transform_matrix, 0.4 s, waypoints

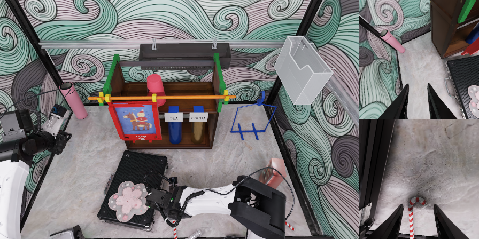R 136 -36 29, 26 3 -97, 13 -99 0, 59. L 311 353 297, 74 -5 -67, -30 -92 -26, 36. Camera -127 -54 880, 65 0 -76, -1 -100 -1
right matrix: 0.958 0.126 0.259 0.136 0.123 -0.992 0.028 -0.036 0.260 0.005 -0.966 0.029; gripper: 0.059
left matrix: 0.604 -0.297 0.740 0.311 -0.394 -0.918 -0.048 0.353 0.693 -0.263 -0.671 0.297; gripper: 0.036

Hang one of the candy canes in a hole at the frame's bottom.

right matrix: 0.956 0.144 0.255 0.140 0.137 -0.990 0.047 -0.033 0.259 -0.010 -0.966 0.012; gripper: 0.060
left matrix: 0.604 -0.298 0.740 0.311 -0.394 -0.918 -0.048 0.353 0.693 -0.262 -0.671 0.297
